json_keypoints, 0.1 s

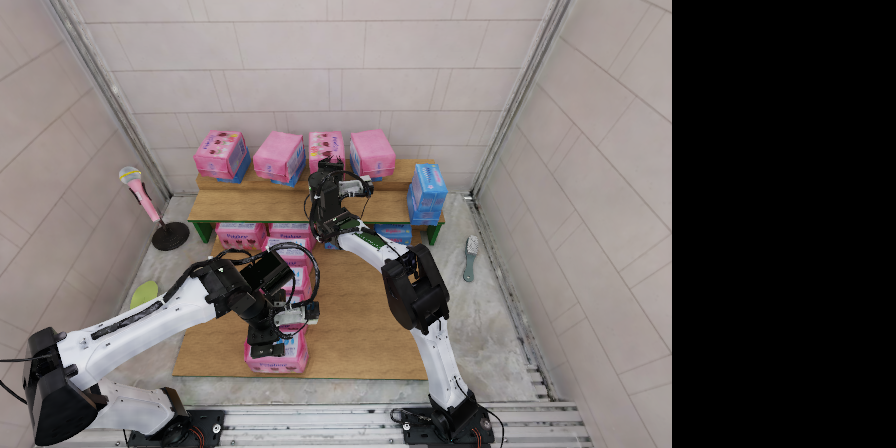R 587 -61 277, 98 -19 -2, 2 1 100, 70. L 162 67 158, 0 -27 -96, 100 6 -2, 92. Camera -105 -59 860, 64 0 -77, -1 -100 -1
{"right": {"points": [469.4, -37.4, 279.0, 586.2, -61.0, 232.0, 588.0, -60.5, 321.7]}, "left": {"points": [162.6, 99.2, 273.3, 218.5, 70.8, 156.6, 106.3, 63.7, 158.7]}}

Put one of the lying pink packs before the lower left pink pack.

{"right": {"points": [466.5, -37.4, 289.1, 583.7, -60.8, 262.8, 584.7, -60.6, 311.2]}, "left": {"points": [172.1, 110.5, 288.3, 223.2, 89.0, 167.8, 114.4, 61.7, 179.3]}}
